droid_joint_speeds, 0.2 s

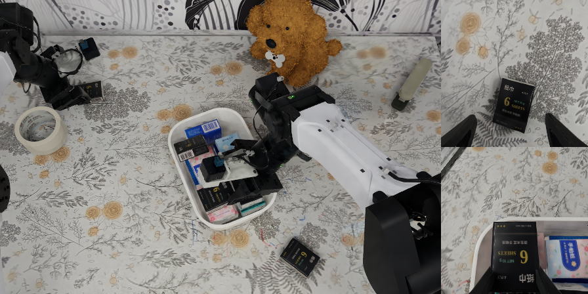R joints 25 120 94 -65 -40 -89, 313 -41 97, -28 58 -77, 91 41 -2, 39. L joints 5 147 134 -58 23 66, 569 293 55, 33 -34 -88, -87 -46 -15, 74. Camera 52 -39 808, 44 2 -90, 2 -100 -1

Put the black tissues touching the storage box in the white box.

[0.01, 0.01, 0.01, 0.01, 0.00, 0.01, 0.73, 0.00, 0.00, 0.00, 0.00, 0.00, 0.00, 0.17]
